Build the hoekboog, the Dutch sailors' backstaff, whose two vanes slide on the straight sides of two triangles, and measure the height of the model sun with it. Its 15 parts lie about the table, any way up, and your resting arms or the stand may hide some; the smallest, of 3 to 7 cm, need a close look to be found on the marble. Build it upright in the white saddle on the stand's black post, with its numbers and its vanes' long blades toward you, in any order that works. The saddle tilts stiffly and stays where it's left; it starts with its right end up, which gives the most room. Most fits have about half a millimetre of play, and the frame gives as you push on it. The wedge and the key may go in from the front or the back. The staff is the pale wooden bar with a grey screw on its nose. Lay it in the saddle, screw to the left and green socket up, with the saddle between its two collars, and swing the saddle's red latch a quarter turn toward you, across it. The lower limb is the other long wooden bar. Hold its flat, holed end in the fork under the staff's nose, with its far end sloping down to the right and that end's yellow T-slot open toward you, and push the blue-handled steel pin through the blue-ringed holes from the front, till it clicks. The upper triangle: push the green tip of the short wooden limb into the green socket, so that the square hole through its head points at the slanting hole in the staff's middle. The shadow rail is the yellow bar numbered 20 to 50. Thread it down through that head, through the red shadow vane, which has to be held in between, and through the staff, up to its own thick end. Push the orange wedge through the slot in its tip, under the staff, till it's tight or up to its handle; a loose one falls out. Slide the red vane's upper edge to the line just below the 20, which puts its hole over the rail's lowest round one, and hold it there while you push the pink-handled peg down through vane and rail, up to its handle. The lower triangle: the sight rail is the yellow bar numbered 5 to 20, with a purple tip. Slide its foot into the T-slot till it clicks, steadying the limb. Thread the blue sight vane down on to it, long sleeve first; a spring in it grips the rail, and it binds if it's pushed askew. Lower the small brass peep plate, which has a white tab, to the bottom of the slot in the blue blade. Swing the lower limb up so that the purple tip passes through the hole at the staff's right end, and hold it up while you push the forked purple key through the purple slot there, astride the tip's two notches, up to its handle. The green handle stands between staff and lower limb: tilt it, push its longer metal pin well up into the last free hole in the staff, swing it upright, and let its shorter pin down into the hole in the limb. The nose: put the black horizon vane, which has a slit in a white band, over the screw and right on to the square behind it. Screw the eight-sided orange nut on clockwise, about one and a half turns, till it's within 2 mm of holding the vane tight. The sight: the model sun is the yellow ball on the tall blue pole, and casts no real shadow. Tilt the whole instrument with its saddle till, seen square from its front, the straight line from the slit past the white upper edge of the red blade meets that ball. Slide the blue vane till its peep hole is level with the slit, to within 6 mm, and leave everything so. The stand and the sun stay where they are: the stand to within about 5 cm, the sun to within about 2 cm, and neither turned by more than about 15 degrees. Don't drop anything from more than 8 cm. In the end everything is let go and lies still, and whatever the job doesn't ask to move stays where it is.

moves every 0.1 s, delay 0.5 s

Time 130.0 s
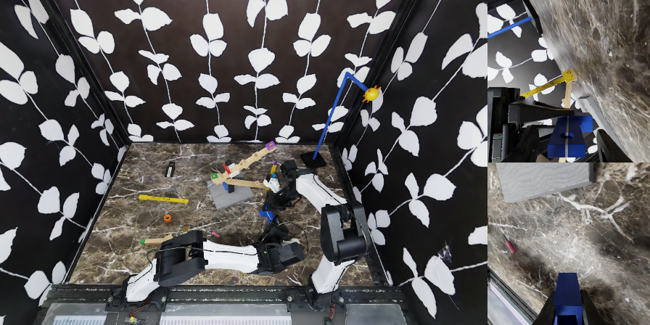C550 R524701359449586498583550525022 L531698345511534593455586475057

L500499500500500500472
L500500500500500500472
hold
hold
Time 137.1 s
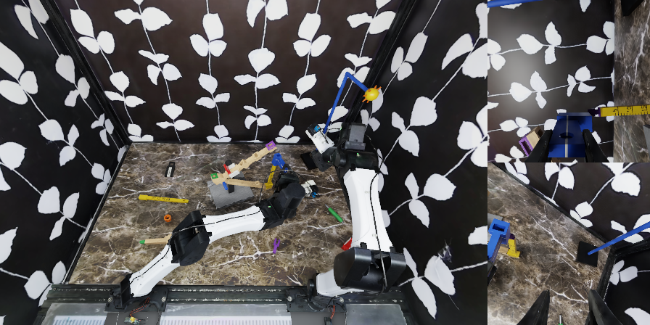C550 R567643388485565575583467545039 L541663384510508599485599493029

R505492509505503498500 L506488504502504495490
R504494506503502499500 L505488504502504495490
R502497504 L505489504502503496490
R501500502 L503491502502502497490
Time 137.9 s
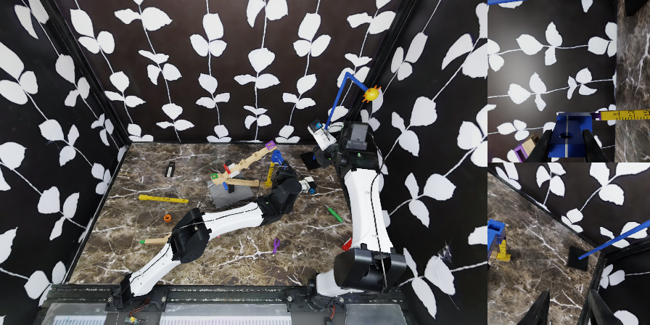C550 R568639390488560579582461542039 L541662388513508599487599494029

R500504500 L501501497
R500504500 L501501498
R500504500
R500504500
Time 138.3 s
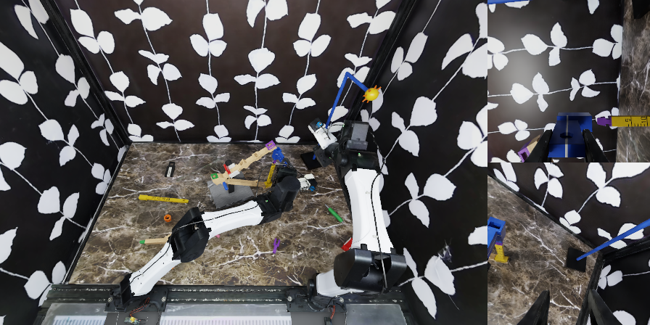C550 R569638391489559580583461541039 L541660389514506599489599496029

R500503500
R499502499
hold
hold
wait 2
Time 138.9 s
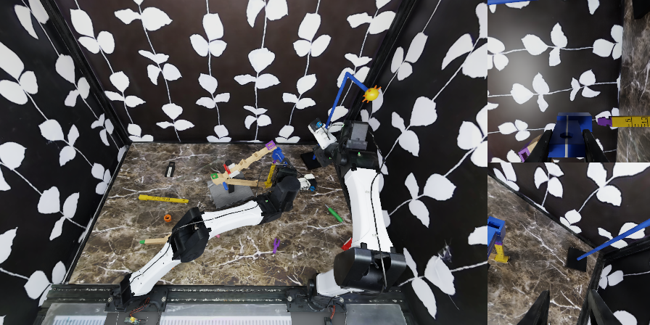C550 R569639391488559580583461541039 L541660389514506599489599496029

L501501501500497500490
L502500502500494499490
L503500502501492500490
L502503501500491501490
L500504498499493502490
L499504497499495502490
L498503497499497502490
L498501498
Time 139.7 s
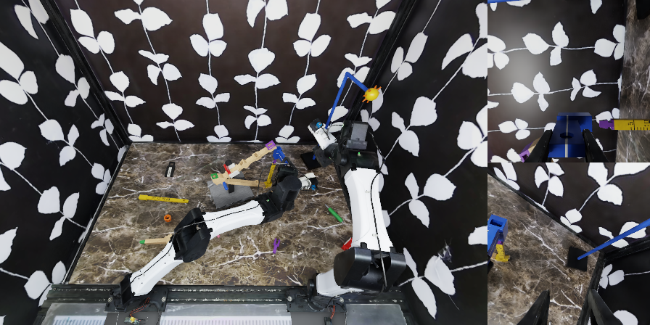C550 R569639391488560579583462541039 L542659390512504599491600497029

L499501498
L500501498
L500501498
L501501498
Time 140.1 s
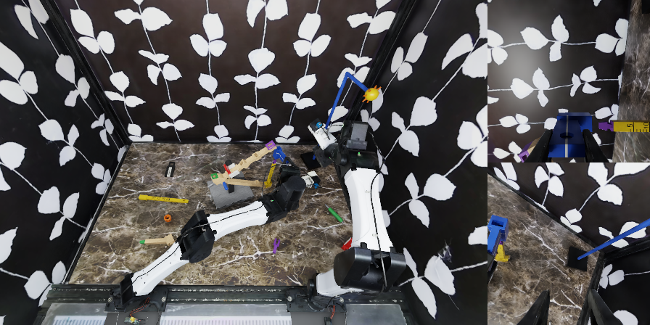C550 R569639391488560579583462541039 L543660390506504600491600497029

L501501499
hold
hold
hold
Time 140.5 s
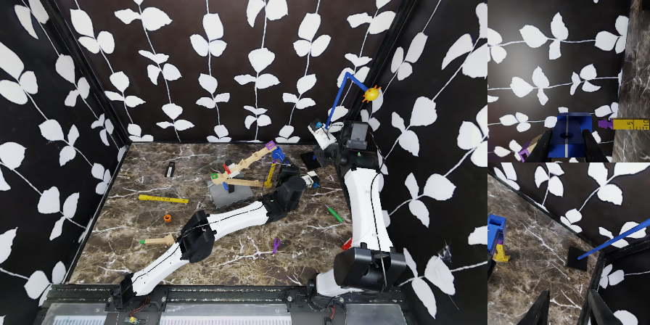C550 R569639391488560579583462541039 L542660390505504600491600496029

hold
L499502500
L499503500
L499505500
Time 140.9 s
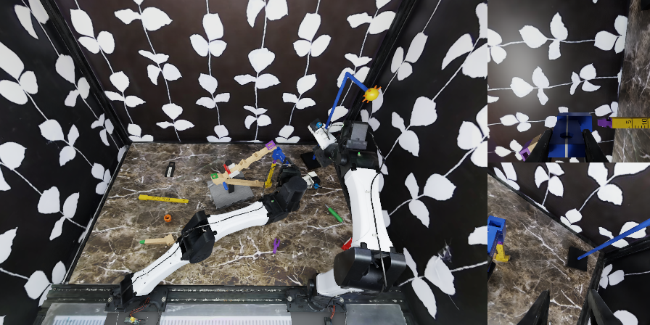C550 R569639391488560579583462541039 L543660390505504600490599496029

L499507500
L498509500
L498509500
L498507500
L498503500
L498503500
L498504500
L498505500
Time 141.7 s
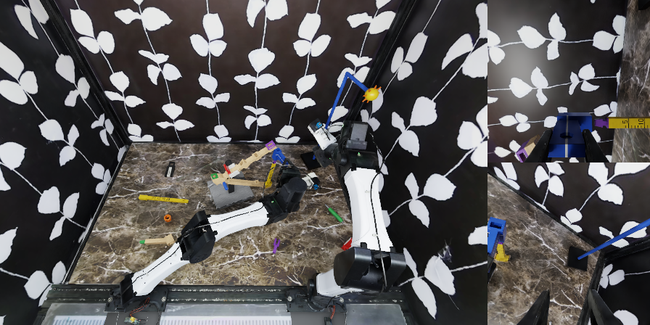C550 R569639391488560579583462541039 L543662390505505600489599496029

L497505500
L497504500
L497504500
L497500500
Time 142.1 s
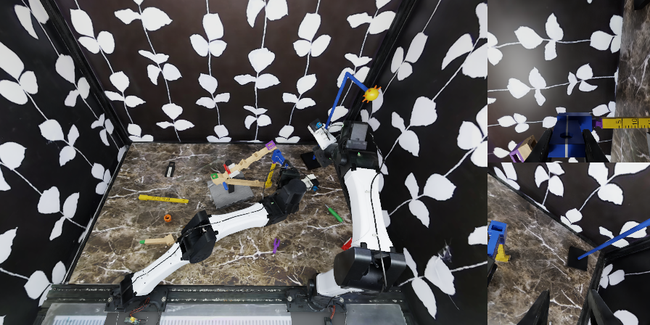C550 R569639391488560579583462541039 L543664389505505600489599495030

L498498500
L498498500
L497497500
L497497500
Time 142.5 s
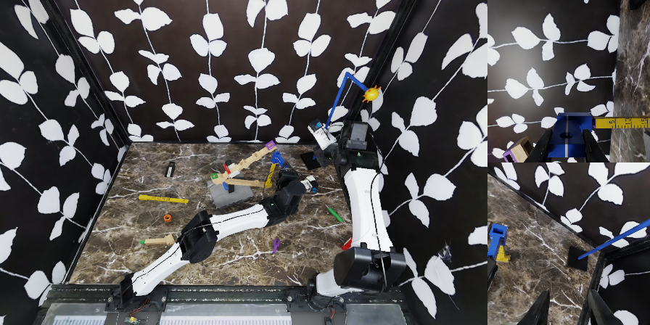C550 R568639391488560579583462541039 L542666389505505600488599495030

L497497500
L498496500
L498493500
L498492500
L498493500
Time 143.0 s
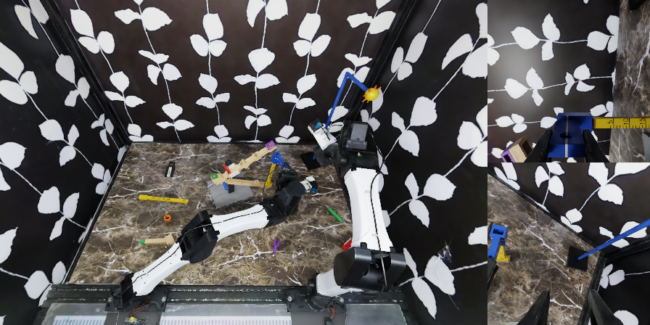C550 R568639391488560579583462541039 L542667389505505600489599495030

L498492500
L498492500
L498496501499500500490
L498499501
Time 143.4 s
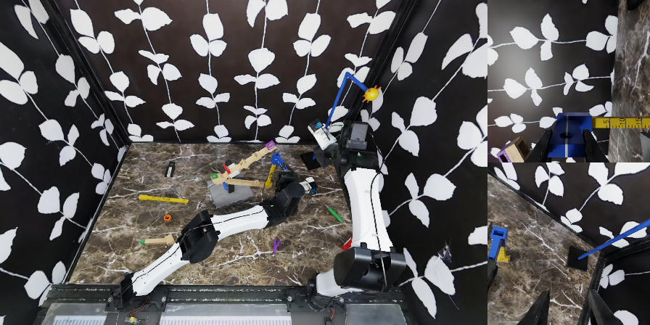C550 R568639391488560579583462541039 L542668389505505600489599496030

L498501501
L499504500
L500506500
L500503500
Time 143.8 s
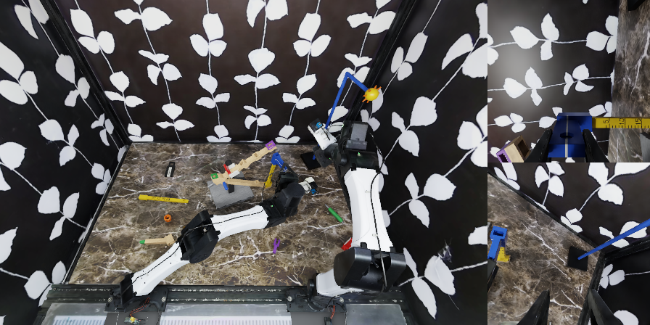C550 R568639391488560579583462541039 L542668389505505600490599496030

hold
hold
hold
hold
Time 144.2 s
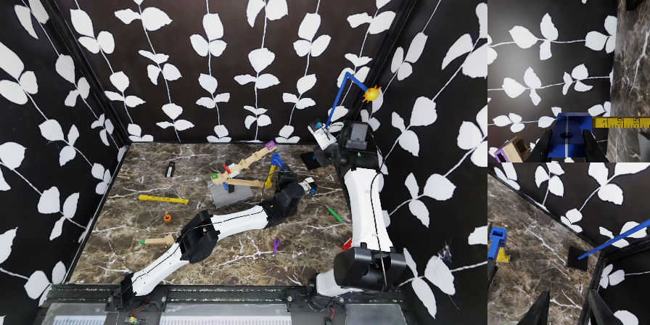C550 R568639391488560579583462541039 L542669389505506600490599495030

L499499501499501499514
L497499502500501498508
L496510501499501499506
L497521501499500501500
L498525502
L499524502
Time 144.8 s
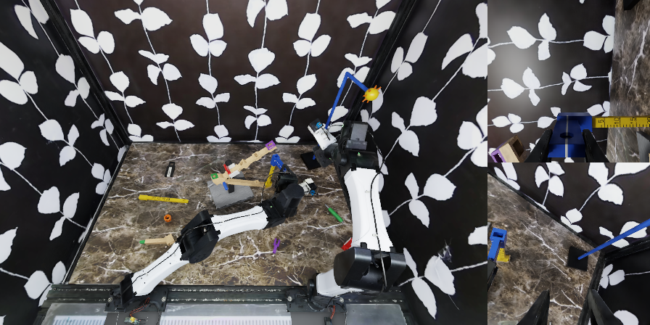C550 R568639391488560579583462541039 L542670389505506600489599495030

L499525502
L499528502
L499531502
L499535502
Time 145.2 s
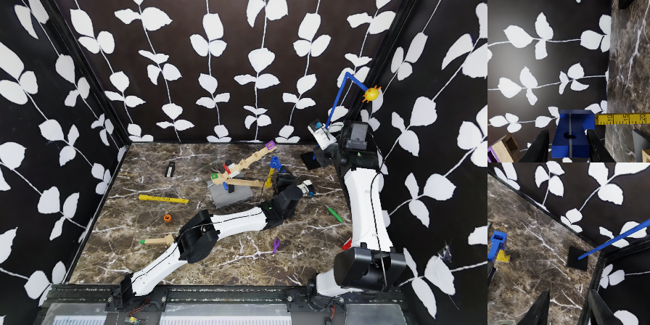C550 R568639391488560579583462541039 L541673388505507600489599494037

L499540502498500503500
L500544502498500504500
L500548502497500505500
L500551502497500505500
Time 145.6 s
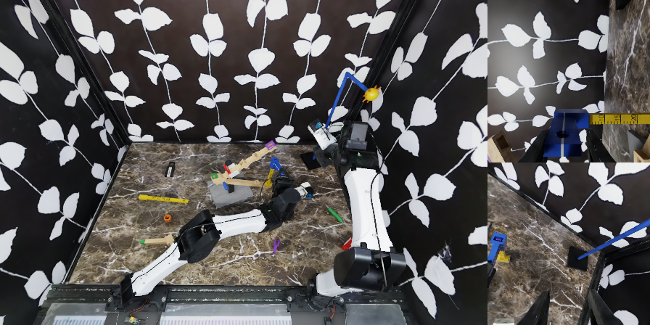C550 R568639391488560579583462541039 L540675388505506600491599495037

L500557502497500506500
L500561502496500507500
L500562501496500508500
L499559501496500508500
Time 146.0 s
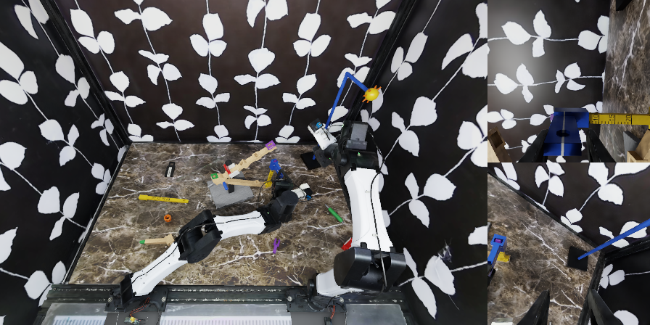C550 R568639391488560579583462541039 L539677388505504600494600496037

L499551501497500507500
L499549501497500507500
L499548501497500507500
L499548501497500507500
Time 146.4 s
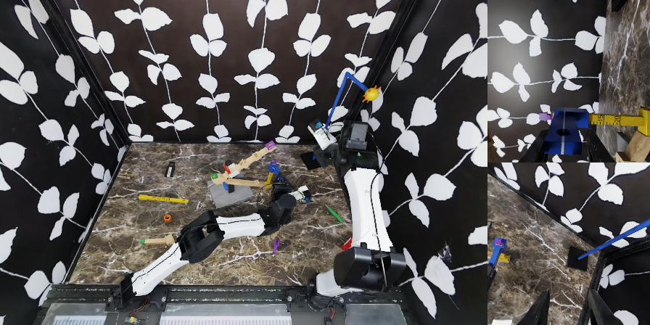C550 R568639391488560579583462541039 L539682387505504600495600496037

L499548501497500507500
L499545501497500507500
L499541501497500507500
L499538501497500507500
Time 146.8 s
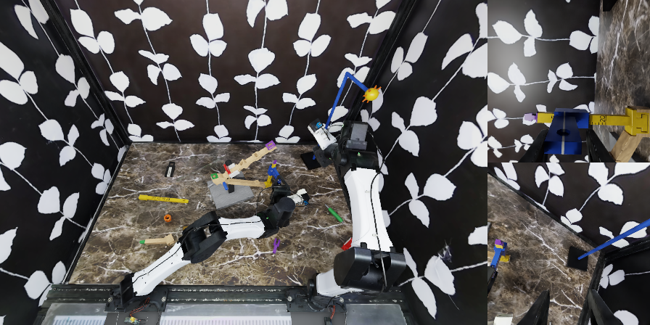C550 R568639391488560579583462541039 L539687387505504600495600496037

L499536502497500507500
L499534502497500507500
L500531502497500506500
L500531502497500506500
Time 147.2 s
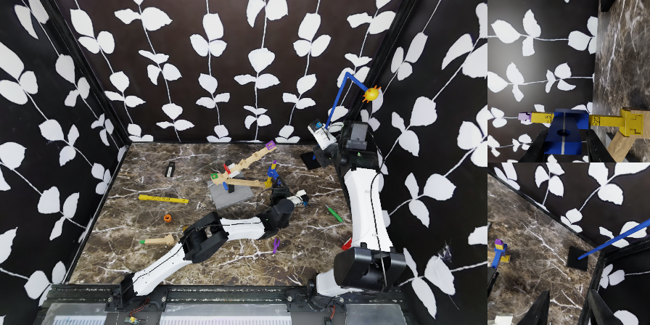C550 R568639391488560579583462541039 L539689387505504600496600497037

L500531502497500507500
L500531502497500507500
L500531502497500507500
L500531502497500506500
L500531502497500507500
L500529502497500506500
L499523502498500505500
L499512502499500503500
L500502502
L500497502
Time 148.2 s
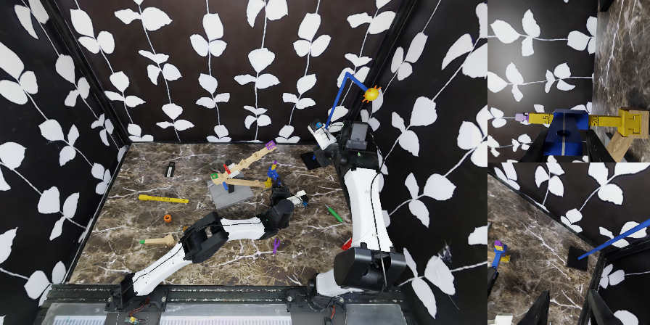C550 R568639391488560579583462541039 L539690387505504600496600496037

L500497501
L499498501
L500499500
L500499500500500500513
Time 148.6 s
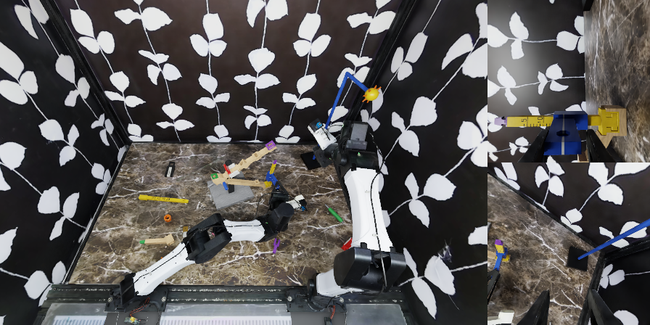C550 R568639391488560579583462541039 L539698387505506600491599494037

L500499500500500499513
L500499499500500499508
L501498498
L502498497
L501498498
L501498498
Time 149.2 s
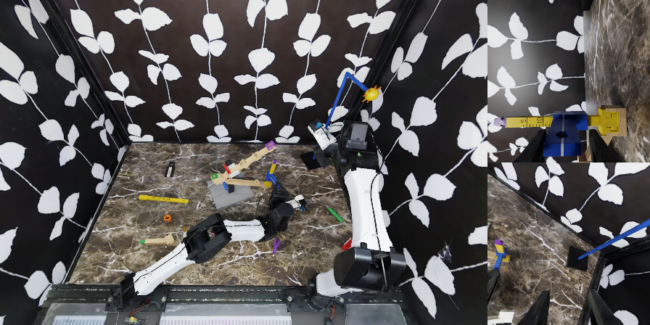C550 R568639391488560579583462541039 L539698387505507600491599494045

L501498497
L501498498
L501498498
L500498499
L500498499
L500498500
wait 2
L499498497
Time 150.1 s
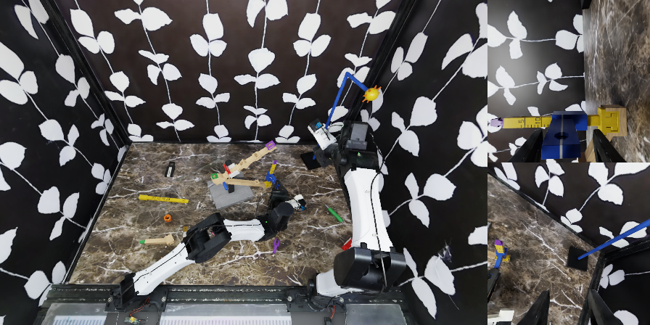C550 R568639391488560579583462541039 L538698388505507600491599494049

L498498495500499499500
L497497486
L499493477500499497500
L500491470498501495494
L501484468496503491494
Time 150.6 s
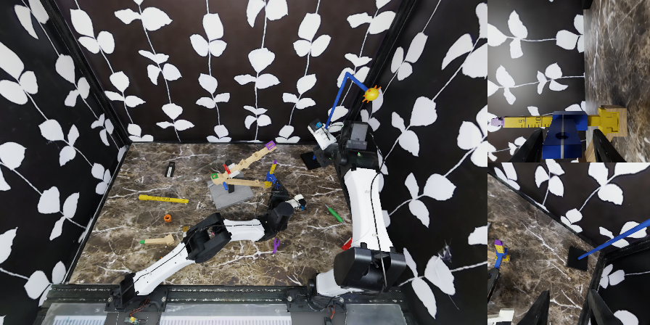C550 R568639391488560579583462541039 L538698388505506600491599494049

L500481473492505487491
L498482480488506484494
L493483487483505480500
L489486488480505479500
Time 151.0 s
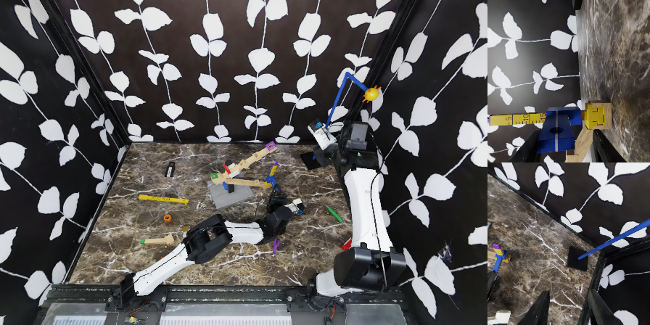C550 R568639391488560579583462541039 L537703384506508599490599492049

L480491484475503477500
L473497481472500476500
L462501477467496476500
L455504473465492476500
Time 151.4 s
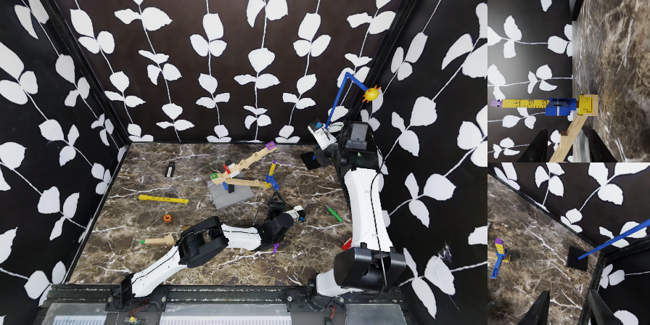C550 R568639391488560579583462541039 L537701376512516598500599484039

L446507466463488477500
L441509462462484478500
L437512457462480481500
L434513454462478483500
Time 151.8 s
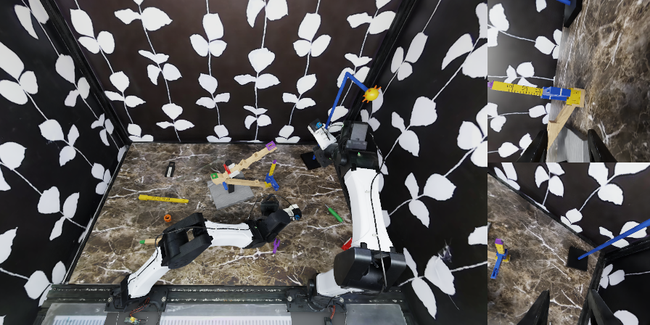C550 R568639391488560579583462541039 L531699370521534592521590461039

L430514450463475486500
L428514448463473489500
L427512453466471492500
L426511457468470494500
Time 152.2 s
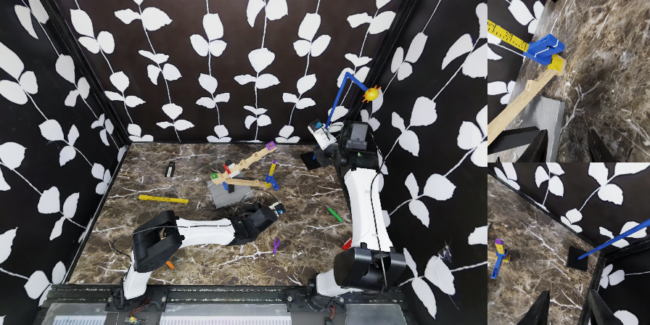C550 R568639391488560579583462541039 L516699360523559578545564438039

L424510470472468496500
L424508480475468498500
L426506489478467499500
L428505491480467499500
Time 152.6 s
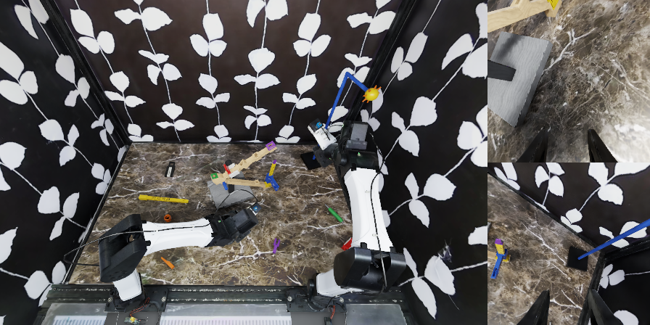C550 R568639391488560579583462541039 L496702346519579558569532434039

L431505487480468499500
L434504483481468499500
L441502481482471499500
L446501479484473499500
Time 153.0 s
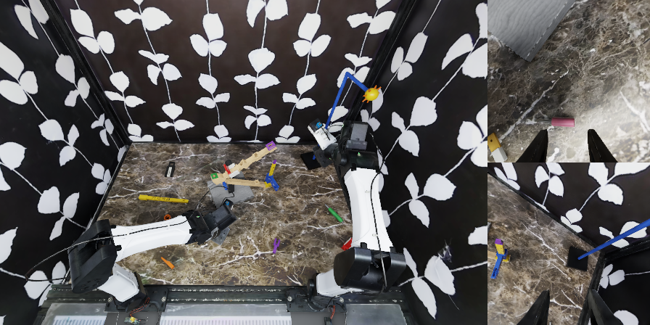C550 R568639391488560579583462541039 L475705340510591541589510455039

L459500482488481500500
L468500484491487501500
L481500487493494502500
L487500488495497503500
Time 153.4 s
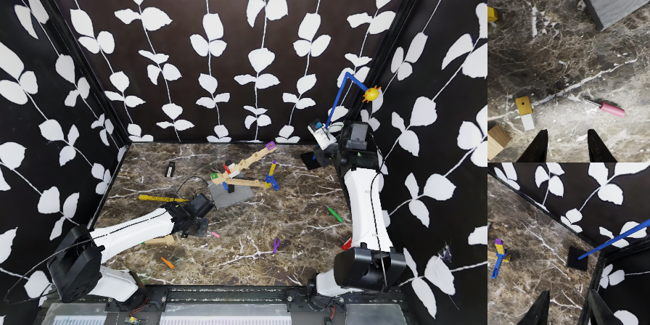C550 R568639391488560579583462541039 L455706341503596527599500489039

L490499489496499503500
L490499489496500503500
L490499489496501504500
L490499490496501504500
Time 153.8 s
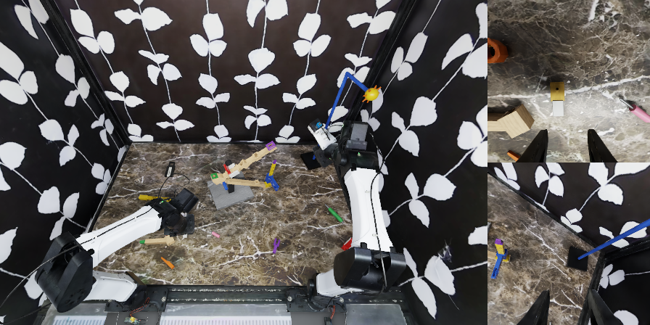C550 R568639391488560579583462541039 L445706339501598519599497510039

L491499491497501503500
L493499494498501503500
L496499497
L498500499
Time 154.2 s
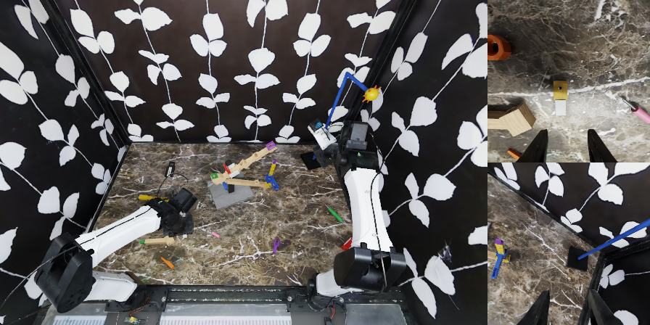C550 R568639391488560579583462541039 L444706339502598519599496512039

hold
L500500502
L500500502
L500500502
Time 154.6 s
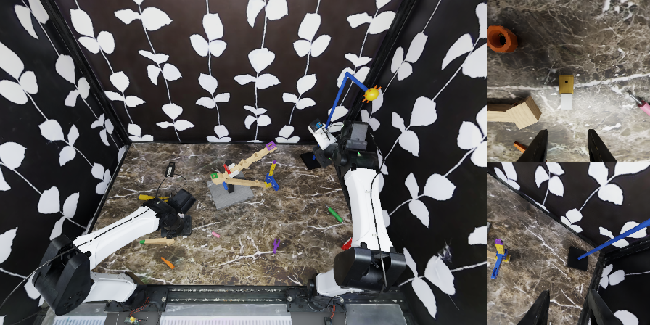C550 R568639391488560579583462541039 L442706337500599516599498513039

L500500502
hold
hold
L504504508505499499500
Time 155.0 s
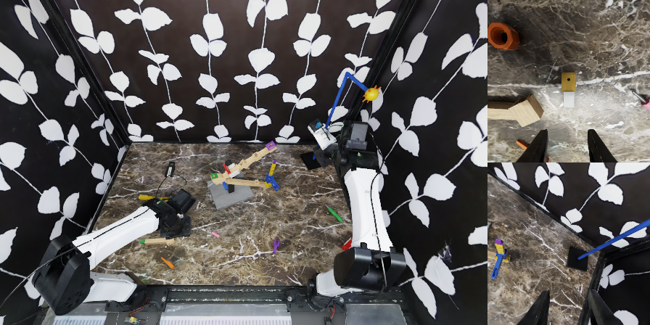C550 R568639391488560579583462541039 L442706336499599515599499512039

L506508514511498498500
L507518513513498498500
L508522511513498498500
L509517510512498497500
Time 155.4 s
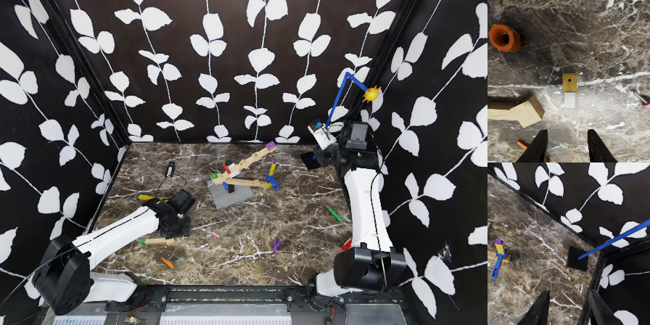C550 R568639391488560579583462541039 L441706336498599516599500512039

L508513510510498496500
L507510509507498497500
L505510506504499497500
L505509504
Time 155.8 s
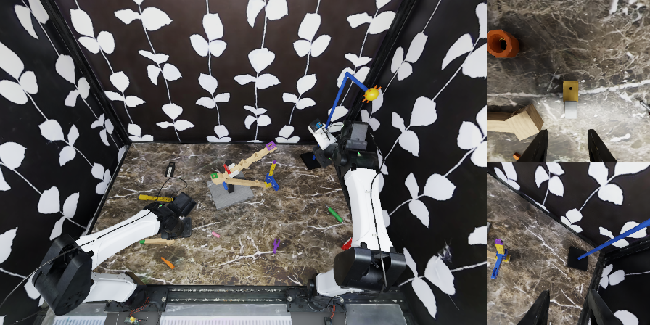C550 R568639391488560579583462541039 L441710337497598521599500512039

L503509501501499499500
L501509500499499500500
L500509499
L499510497498499501500
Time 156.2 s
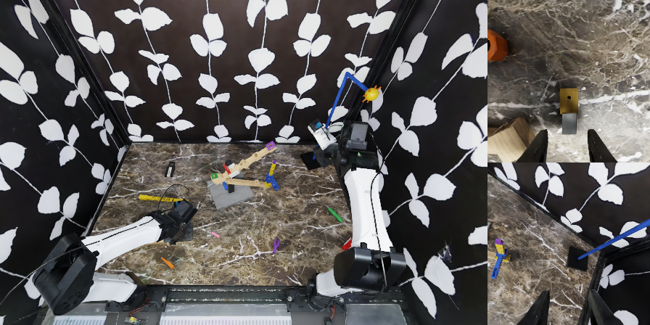C550 R568639391488560579583462541039 L442715338498596528599499512039

L499509497
L500506498
L500504499
L501503500
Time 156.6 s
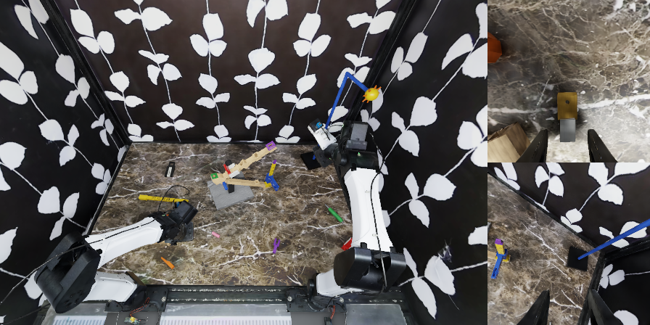C550 R568639391488560579583462541039 L442717339498596528599499512039

L501503500
L501503500
L501503500
L500502500
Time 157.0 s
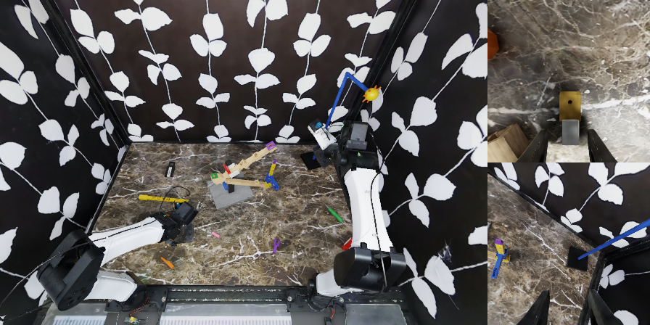C550 R568639391488560579583462541039 L441719338497596527599500512039

L500501500
hold
hold
L500501500500500500461
L500501500500500500461
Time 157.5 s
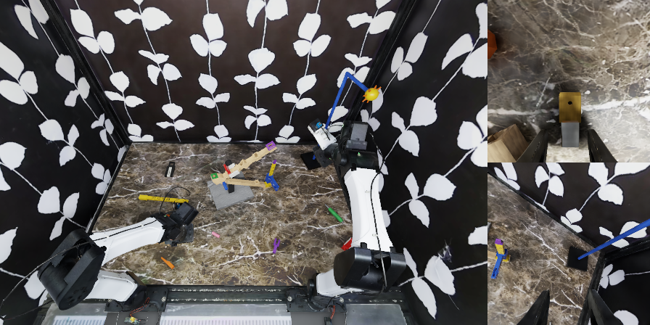C550 R568639391488560579583462541039 L441719338497596527599500512039

L501501499499500499484
L501501498499500499486
L501501498499500499486
L501501498499501499486
